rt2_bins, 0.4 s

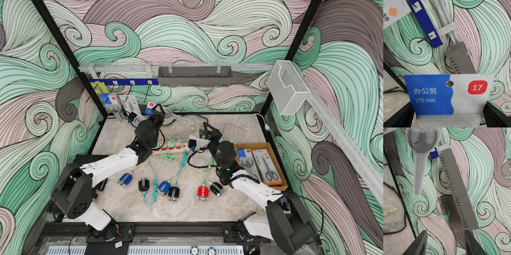R 377 -117 296, 91 41 8, 6 -33 94, 46. L 463 112 318, 100 1 1, -1 -45 89, 84. Camera -108 -69 883, 64 1 -77, 0 -100 -1

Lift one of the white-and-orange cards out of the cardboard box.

0 121 96 122 129 167 111 132 133 164 131 169 129 126 46
